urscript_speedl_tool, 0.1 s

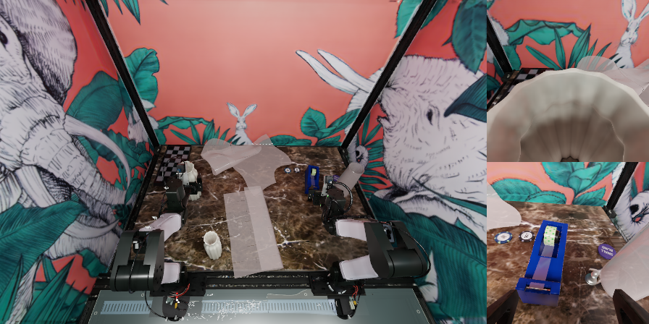R 392 785 510, 19 36 91, 98 -14 -15, 97. L -230 724 530, -1 26 97, 100 -1 2, 94. Camera 882, 2 76 65, 100 -2 0

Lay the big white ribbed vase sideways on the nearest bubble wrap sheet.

speedl(in_tool([0.000, 0.000, 0.000, 0.00, 0.00, 0.00]), a=5) # right
rq_move(1) # right
speedl(in_tool([0.003, 0.000, 0.000, 0.00, 0.00, 0.00]), a=5) # left
rq_move(113) # left
